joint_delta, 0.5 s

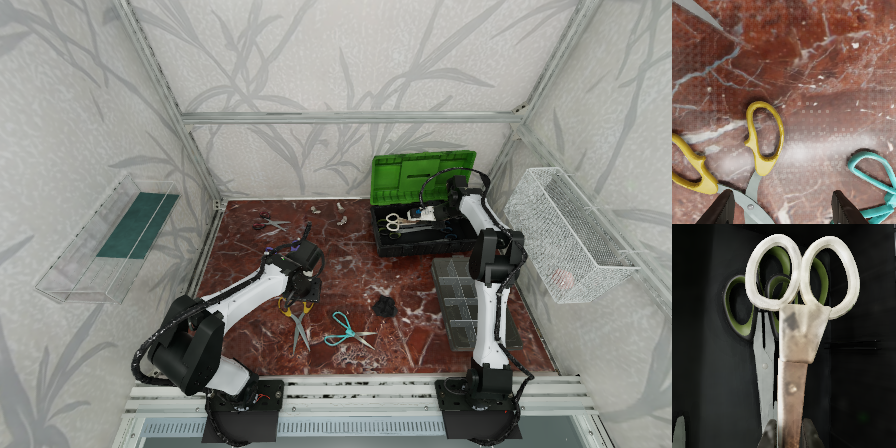R joints -4 143 127 -55 -33 -101, 557 -248 74, 31 53 -79, 90 9 42, 13. L joints -32 85 55 -45 0 -24, 255 147 86, 21 -13 -97, -13 -99 11, 53. Camera -111 52 879, 63 1 -77, 0 -100 -1

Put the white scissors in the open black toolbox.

R500547516500490502487 L500500500500500500501
